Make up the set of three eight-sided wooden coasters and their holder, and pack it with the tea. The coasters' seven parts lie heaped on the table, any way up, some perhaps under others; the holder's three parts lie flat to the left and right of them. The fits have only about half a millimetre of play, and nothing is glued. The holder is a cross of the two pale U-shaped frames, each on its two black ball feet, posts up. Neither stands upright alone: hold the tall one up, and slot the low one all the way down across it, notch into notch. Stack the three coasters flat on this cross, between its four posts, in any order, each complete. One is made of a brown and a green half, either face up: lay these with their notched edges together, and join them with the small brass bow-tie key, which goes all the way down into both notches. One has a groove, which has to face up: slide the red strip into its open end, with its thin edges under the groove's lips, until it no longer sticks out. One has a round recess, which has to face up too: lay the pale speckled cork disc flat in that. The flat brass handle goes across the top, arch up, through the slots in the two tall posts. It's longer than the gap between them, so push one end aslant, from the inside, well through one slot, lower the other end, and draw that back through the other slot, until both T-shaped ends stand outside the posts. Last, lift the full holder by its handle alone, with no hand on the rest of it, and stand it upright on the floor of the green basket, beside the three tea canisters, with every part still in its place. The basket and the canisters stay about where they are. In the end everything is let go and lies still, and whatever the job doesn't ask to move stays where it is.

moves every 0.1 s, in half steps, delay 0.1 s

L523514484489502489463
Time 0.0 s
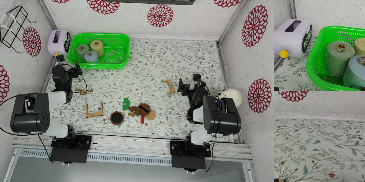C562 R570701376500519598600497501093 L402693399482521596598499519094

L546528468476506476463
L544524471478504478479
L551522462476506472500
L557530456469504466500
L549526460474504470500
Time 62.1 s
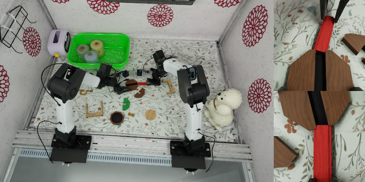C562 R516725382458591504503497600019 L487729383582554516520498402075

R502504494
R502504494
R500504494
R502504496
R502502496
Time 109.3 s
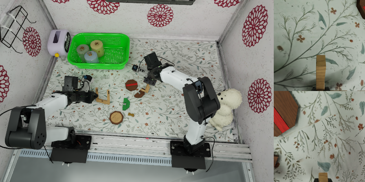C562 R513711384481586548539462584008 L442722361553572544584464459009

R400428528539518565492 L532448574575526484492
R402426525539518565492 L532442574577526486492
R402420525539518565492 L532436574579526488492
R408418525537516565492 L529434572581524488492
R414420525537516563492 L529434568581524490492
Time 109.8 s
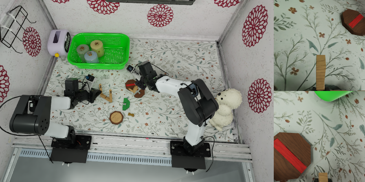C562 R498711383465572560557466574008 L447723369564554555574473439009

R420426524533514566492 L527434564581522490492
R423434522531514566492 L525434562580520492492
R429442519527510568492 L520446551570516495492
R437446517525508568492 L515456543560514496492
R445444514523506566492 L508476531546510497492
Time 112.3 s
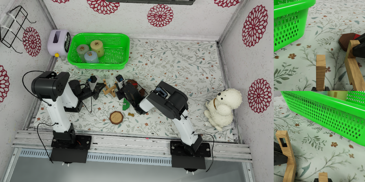C562 R468716376441530574578498563008 L451722381574525562564500424009

R484492497504496506492 L502496498
R484492495504496506492 L502496500
R484490495504496506492 L502496500
R484492495504496504492 L502496498
R486492495 L502496498
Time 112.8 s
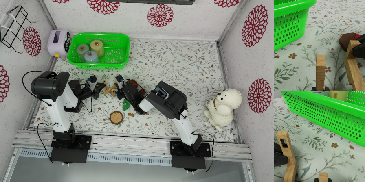C562 R467716376440530574578498563008 L451722381574526562565500424009

R488492497 L502496498
R492492499 L502496498
R496492500 L502496498
R498486502
R498482502
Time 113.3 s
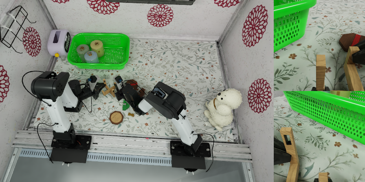C562 R466717376440530574577498564008 L451722381574526562565500424009

R498482502
R498488502
R496494502502500506492
R498502502
R498510502
R498510502
R498508502
R496504502
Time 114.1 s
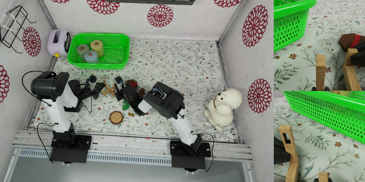C562 R466718376439528574577498564008 L451722381574525562565500424009

R498506506
R501506510500502500492
R501506510
R501504508
R499506508
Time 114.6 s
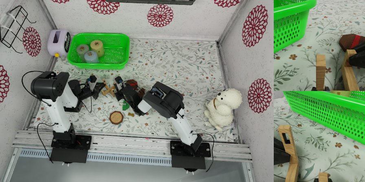C562 R465718376439528574577498564008 L451721381574525563565500424009

R499506508
R499506510
R501508510
R501508508
R502510504
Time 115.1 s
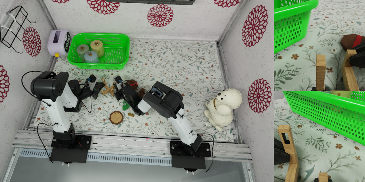C562 R465718377439527575577498564008 L450721381573525563565500424009

R500512500 L504502498
R500514496
R500514498
R502514500
R502514500
R502514500
R502514500
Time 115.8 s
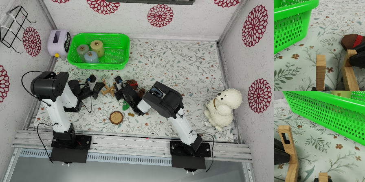C562 R465718377439527575577498564008 L450721381573525564566500425009

R502514500
R500512498 L504500498
R502512498 L504500498
R502510500 L504498498
R502510500 L504498498
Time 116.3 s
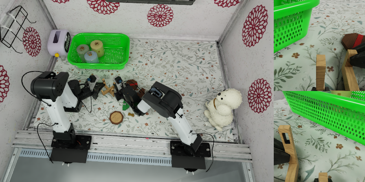C562 R465718377439527575577499563008 L450722381573526564566500425009

R502510500 L504498498
R502508500 L504498498
R502508500 L504498498
R502508500 L504498498
R502508500 L504498498
R502508500 L504498498
R502508498 L504498498
R502508498 L504498498
R502506500 L502498498
R502506500 L502498498
R502506500 L502498498
R502504498 L502498498
R502500498498498496492 L502498498
R502496500
R502490500500498498492
R502496500 L502498498
R502502498 L502498498
L502498498
R504502498
R504502496
R504502496
R506502494
R506504494
R507504491
R507504491
R509506491
R509506489
R507508491
R507508491
R506510494
R506512496
R506512496
R506510496
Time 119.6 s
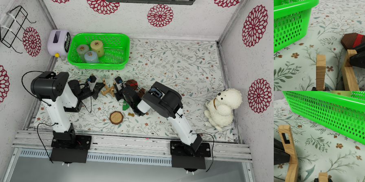C562 R465718377439526575577499563008 L450722381573526563566500424008

R506512494
R506512494
R506510496
R506512496
R506512496
R506510494
R506510496
R506512496
R506512496
R506512496
R506510494
R506508494
R506504496496498496492
R506498496
R506492496498498498492
R506496496
R506502496
R506502494
R508502493
R508502493
R509504491
R509504491
R509504489
R511504489
R511506489
R511506489
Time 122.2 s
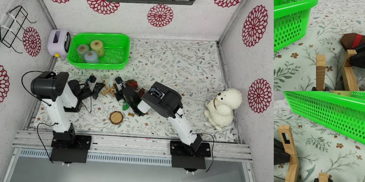C562 R465718376439526575577499564008 L450722381574525563565500424008

R511508489
R511510489
R509510491
R508512493
R508514493 L498500504
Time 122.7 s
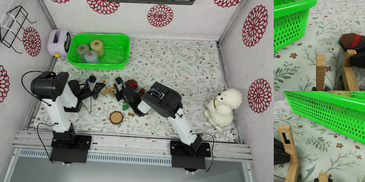C562 R465718376439525575577499564008 L451722381574525562565499424008

R508514493 L498500504
R508514493 L498500504
R508512493
R508512493
R508512493
R508514493
R508512493
R508512493
R508514493
R508512493
R508512493 L498500504
R508512495 L498500504
R506512496 L496500504
R504512498498500494492 L496500504
R504512498498500494492 L494500504
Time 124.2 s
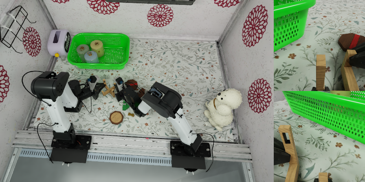C562 R466720375439527575577499563008 L452721380575524561563499423008

L492504507
L490502507
L490502507
R500500500500500498514 L492502507
R500500500500500498514 L492502507
R500500500500500500512 L492502507
R496486502502500506500 L490502507
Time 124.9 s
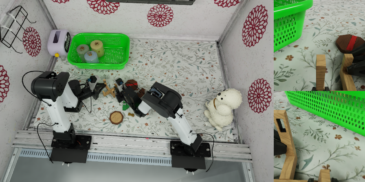C562 R467722375440530574578498563021 L452721380576524561563499422008

R496484502502498506500 L490502507
R496486500502498506500 L490502507
R496486500 L492502507502496502515
R496486500 L494502506502496502514
R496486502 L494502504502496502512
R496484502504500506500 L496512498
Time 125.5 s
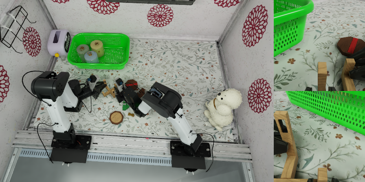C562 R467722375440530574577498564021 L452719381575522562563502423021

R496484502504500506500 L496516496492498503500
R498484504504502504500 L498516494492498503500
R498484506504502504500 L498516494492500503500
R498486504504502504500 L500514494494500500500
R498486504504502504500 L500510494
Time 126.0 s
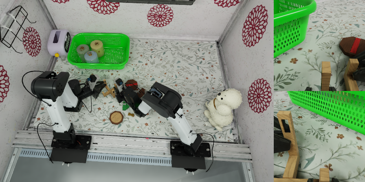C562 R466722375439530573577498564021 L452720381574523563564501423021

R498488504 L500508494
R500492504 L500508494
R500494502 L500506496
R500496502 L500506498
L500504498
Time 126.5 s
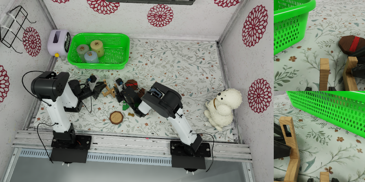C562 R466721375439528574577499564021 L451721381574524562564500423021

L500504498
hold
hold
hold
hold
hold
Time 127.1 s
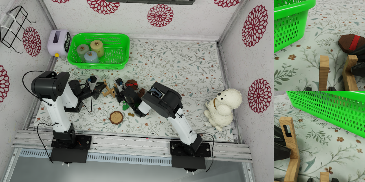C562 R466721375439528574577498564021 L451721381574524562564500423021

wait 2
R511494487 L489500485496502500500
R520490474 L476502472492502501500
R534476473498500498500 L468486474492502501500
R537456481498500500500 L469464484
R534424503500500502500 L474436504
R535416515498500500500 L477428514498504502500
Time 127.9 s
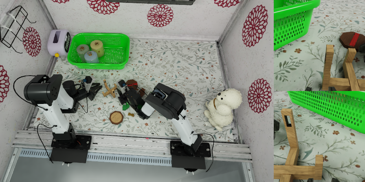C562 R471716371439529574577498564021 L444717378573525563566499425021

R556430522490504495500 L485436515490506505540
R569450515483508487500 L492450507483508509540
R582484498473510482500 L503484486469512514540
R589510485464514477500 L510506467461514519533
R581530482464512477500 L513518461463512519524
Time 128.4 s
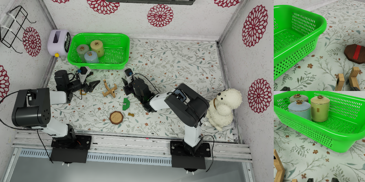C562 R483699376446532578582498557021 L442704382574531560563502422085

R585536480460514477500 L520522448464514523508
R593536479458518479500 L526520442468516528500
R587534479462518481500 L526510448474516526500
R591526477463518483500 L524506446478516528500
R594528475460520481500 L522508446480514530500
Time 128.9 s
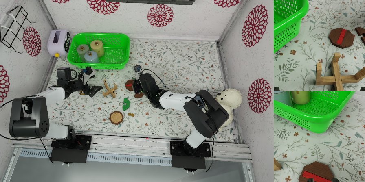C562 R497699375458549576587497549021 L445707374573550547555497417093

R587524477463518483500 L518504450484512527500
R587514479463520483500 L520500448486514531500
R587506481463520485500 L522498446488516533500
R579500482467520486500 L520494450490514531500
R583494484469520488500 L520494446490514531500
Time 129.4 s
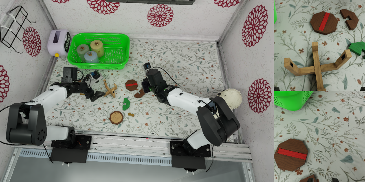C562 R514699374475566571593495538021 L451708364568565534546499411093

R583490484471522488500 L520496442489514535500
R571490487475520492500 L518494450490514531500
R545494487482512495500 L520492444490516533500
R523500484486506499500 L519492438489516537500
R513502485490504501500 L527490428489520541500
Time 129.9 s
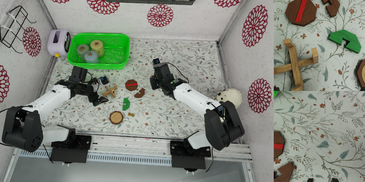C562 R524697374485574565595493530021 L456708354559578522534501406093

R507498489492504503500 L527490426489520543500
R506494494494504502500 L521492428489516543500
R504492496 L517496431487516545500
R504492498 L513504437487514545500
R502494498 L508508443489514545500
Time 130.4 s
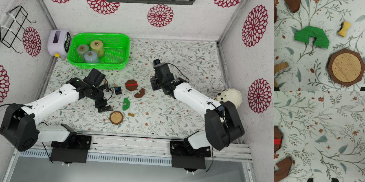C562 R525697373486576563596493529021 L466707341542590508514502401093

R500498496 L502514448493516547500
L501514454497518544500
L496508470499512534500
L490510479500512532500
L489510483502512530500
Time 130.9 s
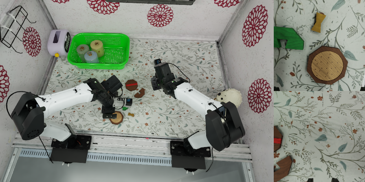C562 R525697372486577563596495528021 L469711334523597501499501400093

L491512483504514530500
L493510481502516528500
L491504487504514524500
L493502490503512520500
L493500488503512518500
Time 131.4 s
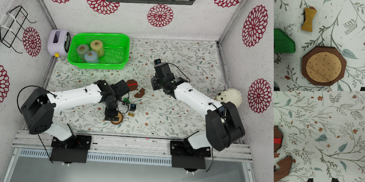C562 R525697372486577563596495528021 L470715332510599500491501400093

L493502486501512518500
L493498488501510518500
L491494491501508514500
L487490493501504510500
L488488495501504508500
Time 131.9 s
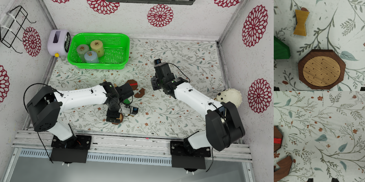C562 R525697372486577563596495528021 L471717331505600500486501401093

L488488495501502508500
L488488495501502508500
L488488495501502508500
L492492495500502506500
L494494496
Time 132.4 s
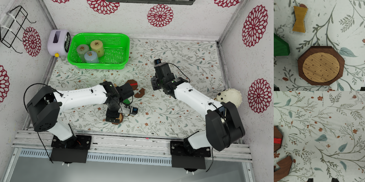C562 R525697372486577563596495528021 L470715331502600500485501401093

L496498498
L500498500
hold
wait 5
L500520502
L500538504502500496500
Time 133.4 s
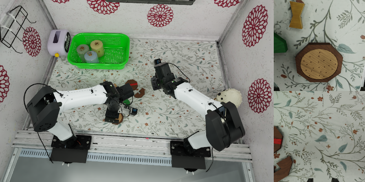C562 R525697372486577563596495528021 L469715331501600500484501401093

L496552506
L492554505
L496548504
L498544504
L496542500
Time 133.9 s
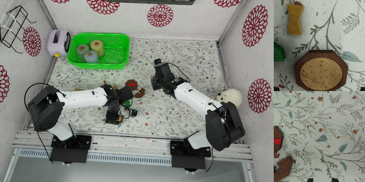C562 R525697372486577563596495528021 L470721331504600502483503401093

L494534500
L492534499
L488534497
L485538493496498506500
L483538493496498506500
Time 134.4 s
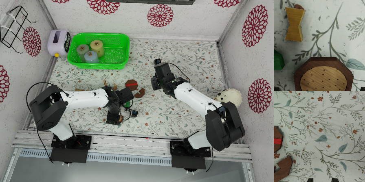C562 R525697372486577563596495528021 L470725331504600502483503401093

L486534495496498506500
L486528497496498506500
L488522497496498504500
L488520495496498504500
L488520495496498504500
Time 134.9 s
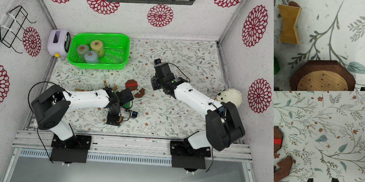C562 R525697372486577563596495528021 L470726331504600502483503401093

L486520495496498506500
L488516495496498506500
L492510497
L496504500
hold
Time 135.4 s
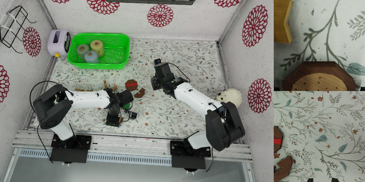C562 R525697372486577563596495528021 L468729330501600501483501401093

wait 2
L498500500500500500494
L498500500500500500494
L498500500500500500488
L500498500500500500488
L500498500500500500488
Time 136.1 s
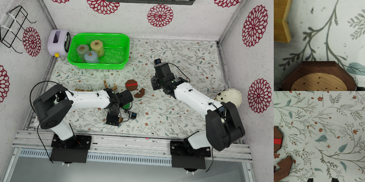C562 R525697372486577563596495528021 L468729330501600501483501401078

L500498500500500500488
L500498500500500500488
L500498500500500500494
L500498500500500500494
L500498500500500500494
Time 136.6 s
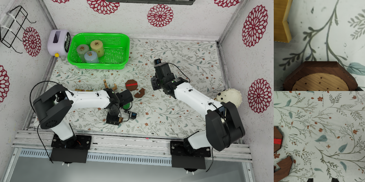C562 R525697372486577563596495528021 L468729330501600501483501401075

L500498500500500500504
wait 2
L490466497498500502500
L479434494496498506500
L483390507
L492358521502502500500
L489366545502502498500
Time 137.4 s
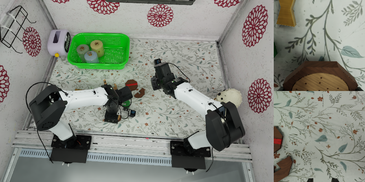C562 R525697372486577563596495528021 L468716333501600500485500401076

L478388558502504500500
L465434567498504506500
L463464571497506508500
L467488571495508508500
L473496574496508506500
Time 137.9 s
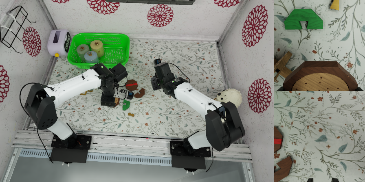C562 R525697372486577563596495528021 L463702348501600501489502401076

L478496580500508502500
L482494582502508502500
L488496557500508502500
L492498551500508500500
L493500545500506500500
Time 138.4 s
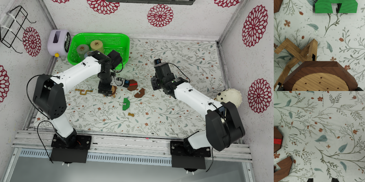C562 R525697372486577563596495528021 L459702362500600501488501401076

L494500549
L495502546
L499502536502504500500
L500500528
L500500524
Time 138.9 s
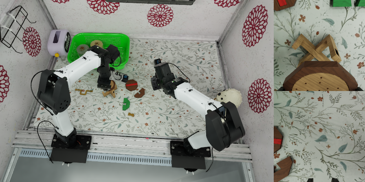C562 R525697372486577563596495528021 L457703370500600501488501401076

L501498520
L501506512
L502510506
L502516504498502500500
L502520504
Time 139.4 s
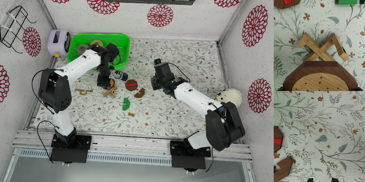C562 R525697372486577563596495528021 L457703372500600502487502401076

L502520502
L502518502
L502512502
L502512502
L502512502
